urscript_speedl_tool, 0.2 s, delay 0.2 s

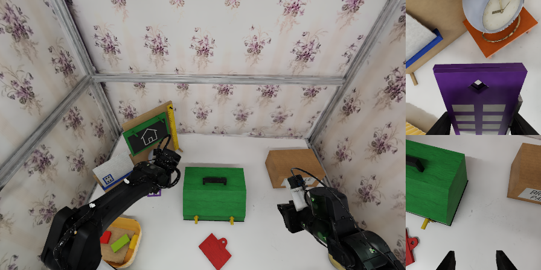R 262 606 270, -19 70 68, 96 0 27, 37. L -201 705 428, -32 81 50, 95 26 19, 59. Camera 851, 0 72 70, 100 1 0

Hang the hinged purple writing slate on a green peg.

speedl(in_tool([0.000, 0.000, 0.000, 0.00, 0.00, 0.00]), a=5) # right
rq_move(148) # right
speedl(in_tool([0.140, -0.005, -0.030, 0.43, 0.98, -0.67]), a=5) # left
rq_move(207) # left
